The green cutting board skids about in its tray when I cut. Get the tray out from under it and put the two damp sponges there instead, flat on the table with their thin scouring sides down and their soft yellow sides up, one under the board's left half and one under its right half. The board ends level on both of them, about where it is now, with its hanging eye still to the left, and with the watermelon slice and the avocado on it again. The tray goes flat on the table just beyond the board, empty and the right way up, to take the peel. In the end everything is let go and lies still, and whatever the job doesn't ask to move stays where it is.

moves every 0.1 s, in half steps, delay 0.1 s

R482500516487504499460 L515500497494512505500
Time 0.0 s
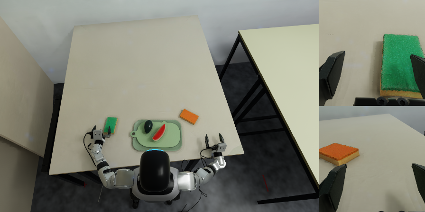C560 R587775358489490599599509512082e559759290 L413777372498518598600509501082e436759288

R464502529474508499460 L528500494487524512500
R419494561453512497460 L556500489473550524500
R394488589438518496460 L578500485463568531500
R371492598422522495464 L592502480457578536500
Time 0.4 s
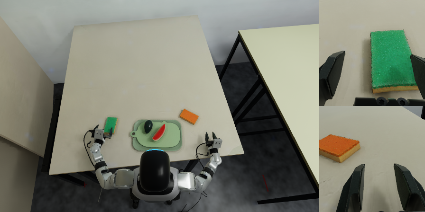C560 R577776366497515599599511501019e555762287 L420776370519531593595519475082e432756288

R369502592414526493482 L597506477453580537500
R384512572418524493500 L596504475453582537500
R403524553424522493500 L592508470451582538500
R445528523446514494500 L588512468451580538500
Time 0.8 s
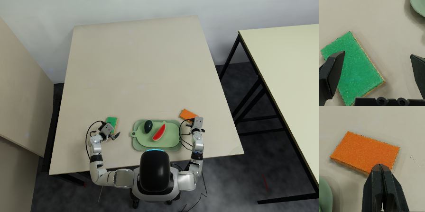C560 R555773383510555583599505484000e549760302 L438775367550560563563525426082e427747295

R474528504466508495500 L584514466450580541500
R499516496486504495500 L576516465450576541500
R495500504 L569516465452572540500
R496494505 L546516472464550529500
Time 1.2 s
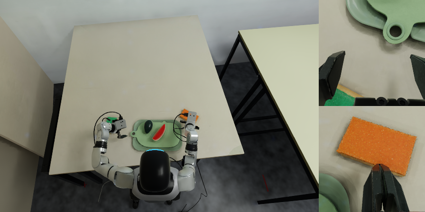C560 R552777382514567573598500480000e545757310 L454774363553583517514511402082e428739309

R496492505 L525514480475532520500e519470540
R496490505 L505508489487512509500e506478518
R496490505 L505502496494504502500
R496492505
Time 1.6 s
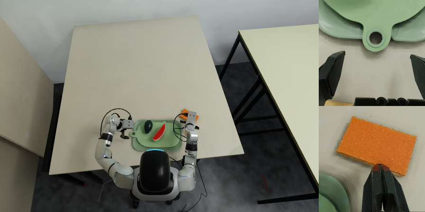C560 R552777383514567573598500481000e544757310 L457777360545589500499501400082e431736315

R497496502 L504494505
L502492506
L502492506
L502492506
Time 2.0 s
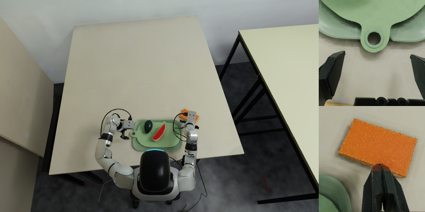C560 R552776383514566574598500481000e544757311 L457777360546589500499501400082e431736315

L501494504
L501494504
L500496503
hold
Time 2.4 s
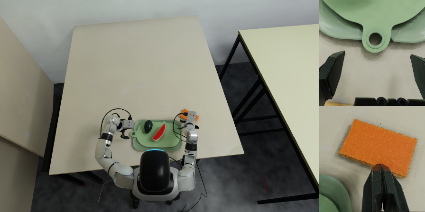C560 R552776383514566574598500481000e544757311 L457776360546589501500501400082e431736315

hold
hold
R503504510
R505510521
R510524537
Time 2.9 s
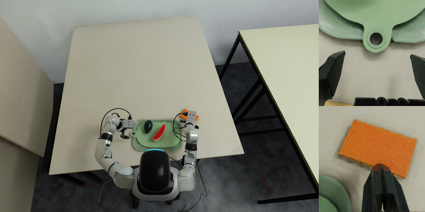C560 R552777384515566574598500480000e544756312 L457776360546589501500502400082e431736315

R514530549
R514534539
R510534525
R505524511
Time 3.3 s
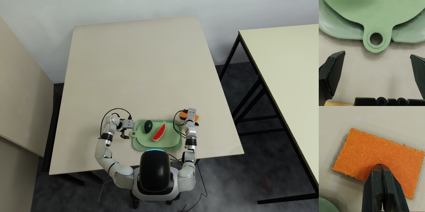C560 R554783391515567573598500480000e544753315 L457776360547589501500502400082e431736315

R505512506
R502506503
R500502500
R498500487
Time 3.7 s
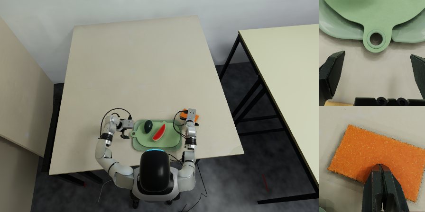C560 R554785391515566574598500480000e544753314 L457776360547589501500502400082e431736315

R496500474
R490498458
R487498448
R484496440
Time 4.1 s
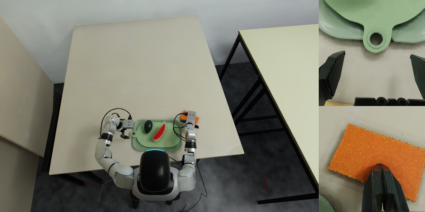C560 R554785386516565574598498480000e544756311 L457776360547589501500502400082e431736315

R483496438
R483496443
R484498447
R487498462
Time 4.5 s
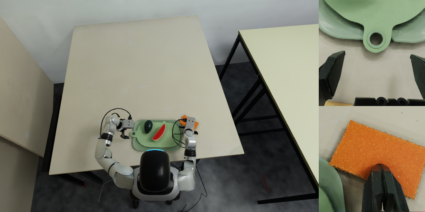C560 R551784375516565574598499480000e543762302 L457776360547589501500502400082e431736315

R491498477
R495490489
R496484495
R499470496497490502500
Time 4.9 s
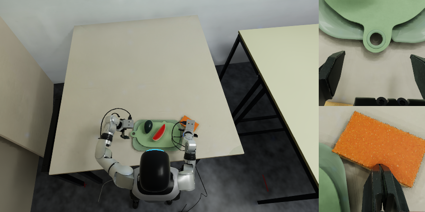C560 R551783372516566574598499480000e544763300 L457776360547589501500502400082e431736315

R500458497496480501500
R510466493493450497540
R513482488492426496540
R517498485488408494540
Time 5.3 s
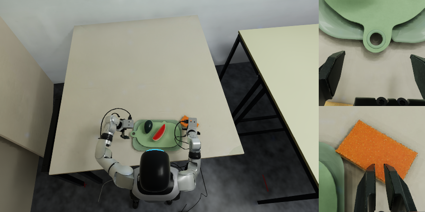C560 R556776372503567574600493503031e554756301 L457776360547589501500502400082e431736315

R504508485484400499540
R513508483486400498538
R520504483488402497522
R528504484493422493507
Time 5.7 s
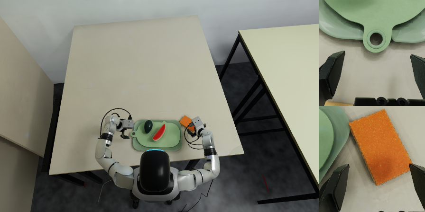C560 R556776370461572557579494561081e569742300 L457776360547589501500502400082e431736315

R530508483493440493500
R524508485494470495500
R517504493496488498500
R512500496
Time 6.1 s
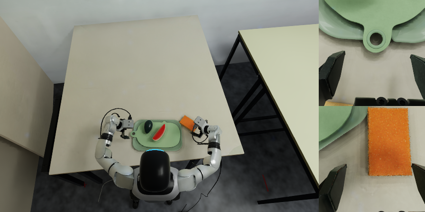C560 R559777368450576542559495580081e569738305 L457776360547589501500502400082e431736315

R511494502
R510492503
R508490504504504502500
R508492504
